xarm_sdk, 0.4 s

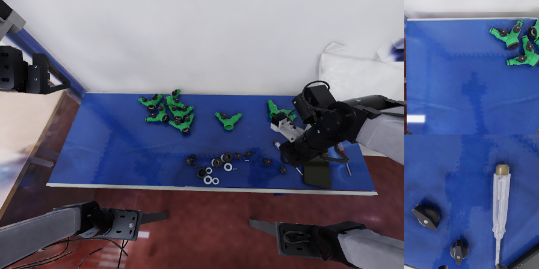R 225 -242 63, 2 0 -100, 51 -86 1, 37. L 275 357 303, 48 1 -88, 1 -100 -1, 92. Camera 58 -4 548, 42 6 -90, 7 -100 -4
right.set_servo_cartesian([224.8, -242.3, 63.0, 179.7, -1.0, 31.0])
right.set_gripper_position(345)
left.set_servo_cartesian([274.8, 357.1, 303.4, -179.6, -28.6, 0.6])
left.set_gripper_position(850)

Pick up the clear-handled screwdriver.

right.set_servo_cartesian([243.6, -252.3, 65.9, 180.2, 0.4, 33.2])
right.set_gripper_position(352)
left.set_servo_cartesian([274.8, 357.0, 303.6, -179.6, -28.6, 0.6])
